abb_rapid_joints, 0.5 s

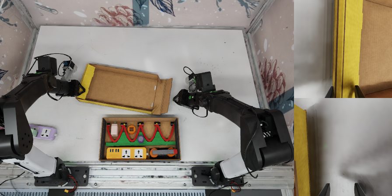R joints 14 96 46 -13 -22 28, 320 -163 22, 30 46 -83, -9 -86 -51, 33. L joints 6 100 58 -31 23 6, 356 273 41, 30 -37 -88, -12 -93 35, 27. Camera -12 -4 847, 38 -2 -92, 0 -100 2
T_ROB_R: MoveAbsJ [13.6,96.2,45.8,-13.2,-22.0,27.6], vmax, fine, tool0;
T_ROB_R: g_MoveTo 33.0;
T_ROB_L: MoveAbsJ [6.5,100.1,58.2,-31.0,23.4,5.9], vmax, fine, tool0;
T_ROB_L: g_MoveTo 26.8;

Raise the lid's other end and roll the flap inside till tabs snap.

T_ROB_R: MoveAbsJ [12.3,95.8,46.7,-9.8,-19.2,28.5], vmax, fine, tool0;
T_ROB_R: g_MoveTo 33.3;
T_ROB_L: g_MoveTo 25.8;
